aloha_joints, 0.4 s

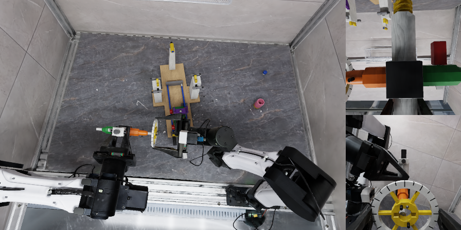R joints 50 94 30 83 -42 -5, 170 64 258, -5 97 24, 95 -3 31, 85. L joints -93 63 57 -97 -79 77, 159 166 288, 98 -2 -19, 2 100 1, 26. Camera 23 20 829, 34 1 -94, 6 -100 1
[-1.623, 1.105, 0.989, -1.691, -1.384, 1.342, 0.27, 0.865, 1.632, 0.523, 1.449, -0.732, -0.094, 0.91]

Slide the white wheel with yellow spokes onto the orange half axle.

[-1.642, 1.116, 0.983, -1.613, -1.406, 1.345, 0.13, 0.841, 1.576, 0.493, 1.419, -0.777, -0.085, 0.76]
